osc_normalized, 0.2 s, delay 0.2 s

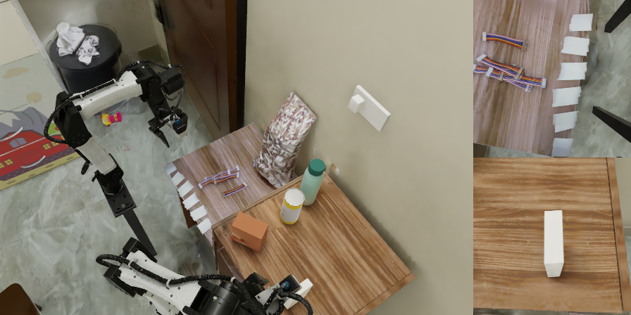R 220 -416 401, 71 3 -70, 4 -100 0, 94. L 250 192 294, 10 -47 -88, -99 -16 -2, 69. Camera 46 -520 1285, 28 46 -84, 85 -52 0

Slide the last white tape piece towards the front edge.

[0.000, 0.000, 0.000, 0.000, 0.000, 0.000, -1.00, 0.000, -0.005, 0.002, -0.005, 0.009, -0.001, -0.48]
